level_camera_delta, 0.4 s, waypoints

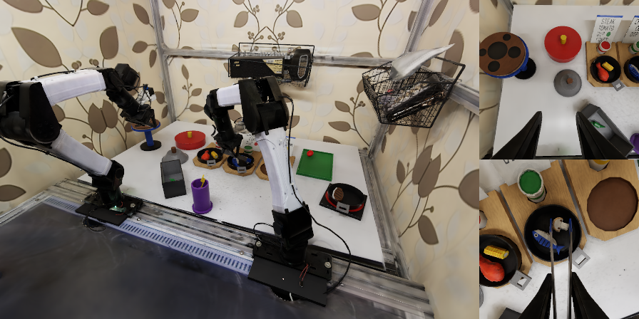R -25 437 768, 23 95 23, 72 -1 -69, 26. L -362 333 820, 21 82 53, 93 0 -36, 52. Camera 533, 0 52 85, 100 0 0

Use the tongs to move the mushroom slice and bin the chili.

R498502501500500501496 L500500500
